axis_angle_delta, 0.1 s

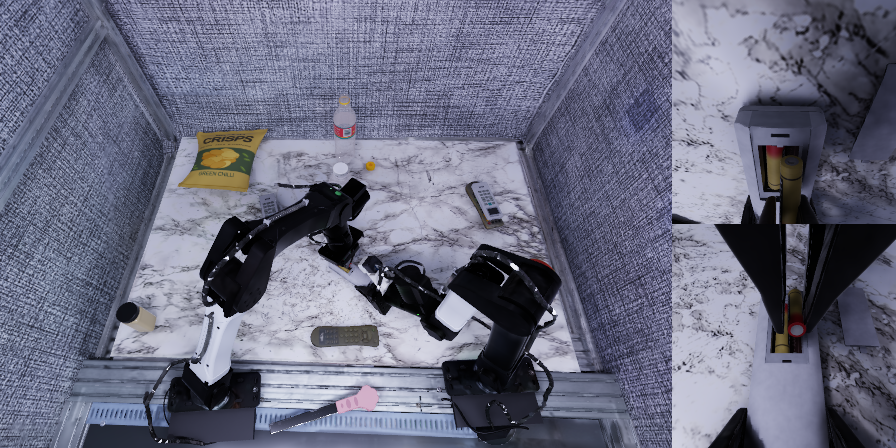R 241 -50 14, 56 66 -51, 76 -65 0, 44. L 284 -8 47, -16 -19 -97, 76 -65 0, 9. Camera -100 20 882, 51 0 -86, -5 -100 -3

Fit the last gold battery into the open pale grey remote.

right gripper: 2.0
left position: 0.1 0.2 -0.6; rotation: 0.61 -0.71 -0.35 0.5; gripper: 0.0
